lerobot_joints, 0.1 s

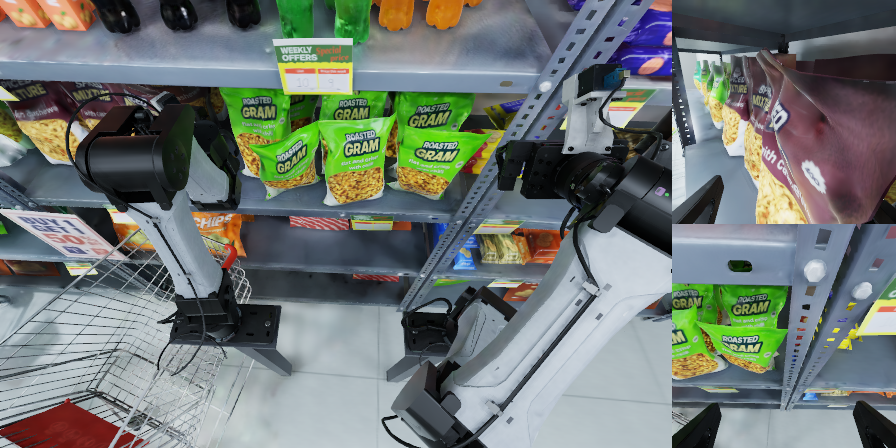R joints -41 38 65 -66 -34 -27, 190 -269 318, 85 0 -52, 2 -100 3, 95. L joints 5 106 30 85 -51 6, 374 395 189, 55 83 10, 83 -56 3, 92. Camera -139 3 651, 51 2 -86, 5 -100 0
{"right_j1.pos": -41.1, "right_j2.pos": 37.6, "right_j3.pos": 64.7, "right_j4.pos": -66.3, "right_j5.pos": -34.4, "right_j6.pos": -26.7, "right_grip.pos": 100, "left_j1.pos": 4.9, "left_j2.pos": 105.7, "left_j3.pos": 29.5, "left_j4.pos": 85.4, "left_j5.pos": -50.8, "left_j6.pos": 5.5, "left_grip.pos": 98}

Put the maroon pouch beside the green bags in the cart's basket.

{"right_j1.pos": -41.1, "right_j2.pos": 37.6, "right_j3.pos": 64.7, "right_j4.pos": -66.3, "right_j5.pos": -34.4, "right_j6.pos": -26.7, "right_grip.pos": 100, "left_j1.pos": 5.4, "left_j2.pos": 104.5, "left_j3.pos": 26.5, "left_j4.pos": 85.3, "left_j5.pos": -52.2, "left_j6.pos": 6.2, "left_grip.pos": 98}
